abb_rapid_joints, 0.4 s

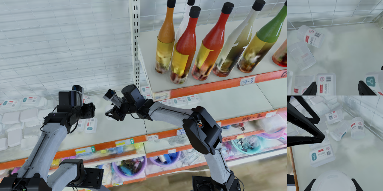R joints 54 125 90 -2 -25 -5, 294 209 121, 9 84 -53, 96 -22 -18, 48. L joints 4 57 39 -32 7 -7, 285 308 143, 64 -8 -77, 8 -98 17, 60. Camera -112 27 885, 55 2 -83, 7 -100 2
T_ROB_R: MoveAbsJ [53.8,124.8,90.3,-1.5,-24.8,-4.9], vmax, fine, tool0;
T_ROB_R: g_MoveTo 48.5;
T_ROB_L: MoveAbsJ [3.8,57.4,39.0,-32.0,7.0,-6.9], vmax, fine, tool0;
T_ROB_L: g_MoveTo 59.9;

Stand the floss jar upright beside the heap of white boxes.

T_ROB_R: MoveAbsJ [62.8,122.0,82.6,5.2,-13.6,-6.5], vmax, fine, tool0;
T_ROB_R: g_MoveTo 4.3;
T_ROB_L: MoveAbsJ [3.3,70.1,49.7,-40.3,-3.5,-19.0], vmax, fine, tool0;
